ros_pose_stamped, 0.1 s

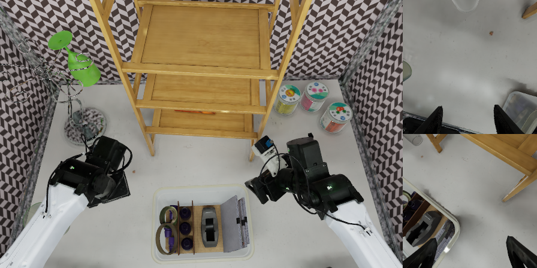R 281 -160 190, 40 46 -79, 61 -78 -14, 86. L 255 243 161, 19 10 -98, 32 -95 -4, 60. Camera 15 -3 941, 47 0 -88, -2 -100 -1
right_pose: {position: {x: 0.2807, y: -0.1605, z: 0.1896}, orientation: {x: -0.902, y: -0.289, z: -0.276, w: 0.165}}
right_gripper: {position: 0.0856}
left_pose: {position: {x: 0.2545, y: 0.2427, z: 0.1612}, orientation: {x: -0.981, y: -0.158, z: -0.103, w: 0.036}}
left_gripper: {position: 0.0601}

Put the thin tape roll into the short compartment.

right_pose: {position: {x: 0.2881, y: -0.1682, z: 0.2036}, orientation: {x: -0.902, y: -0.276, z: -0.295, w: 0.156}}
right_gripper: {position: 0.0853}
left_pose: {position: {x: 0.2546, y: 0.2427, z: 0.1613}, orientation: {x: -0.981, y: -0.157, z: -0.103, w: 0.037}}
left_gripper: {position: 0.0600}
